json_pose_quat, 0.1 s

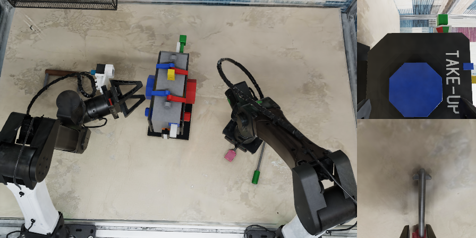R 275 -185 32, -3 2 -100, -57 -82 0, 18. L 382 101 129, 40 -92 0, 0 0 100, 90. Camera 33 -11 1002, 30 0 -95, 3 -100 1
{"right": {"position": [0.275, -0.185, 0.032], "rotation": [0.005, -0.955, 0.297, 0.020], "gripper": 0.018}, "left": {"position": [0.382, 0.101, 0.129], "rotation": [0.691, 0.693, 0.144, 0.147], "gripper": 0.090}}

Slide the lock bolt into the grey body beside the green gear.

{"right": {"position": [0.270, -0.185, 0.017], "rotation": [0.006, -0.953, 0.301, 0.024], "gripper": 0.019}, "left": {"gripper": 0.091}}
